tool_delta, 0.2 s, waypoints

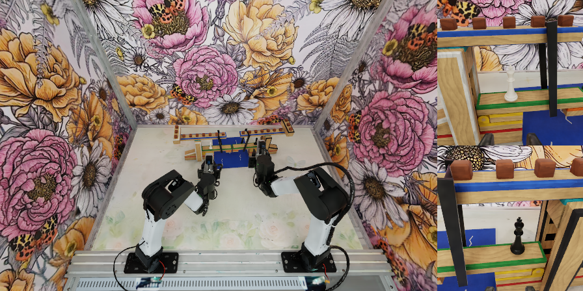R 197 749 590, -1 21 98, 100 -2 1, 23. L -36 750 536, 1 3 100, 100 1 -1, 24. Camera 866, 1 77 64, 100 -1 0

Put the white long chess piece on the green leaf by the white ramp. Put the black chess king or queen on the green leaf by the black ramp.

R501500486500501501500 L500500500500500500500
